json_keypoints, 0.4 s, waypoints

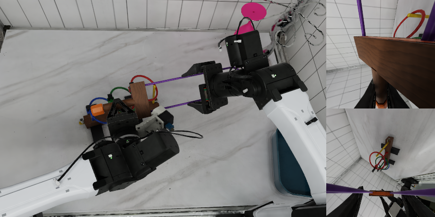R 327 -105 268, 29 61 -74, -84 -20 -50, 73. L 279 74 270, 94 23 -27, -26 -6 -96, 20. Camera 0 11 849, 42 -7 -90, -3 -100 6
{"right": {"points": [291.6, -177.9, 356.2, 365.8, -95.2, 291.3, 287.8, -114.2, 244.5]}, "left": {"points": [167.0, 46.0, 301.8, 274.1, 72.8, 250.7, 284.4, 75.1, 288.8]}}

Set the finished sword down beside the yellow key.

{"right": {"points": [291.6, -178.3, 356.1, 373.2, -93.3, 296.4, 281.0, -115.8, 240.2]}, "left": {"points": [166.6, 45.7, 301.3, 275.3, 73.0, 256.2, 282.4, 74.5, 282.4]}}
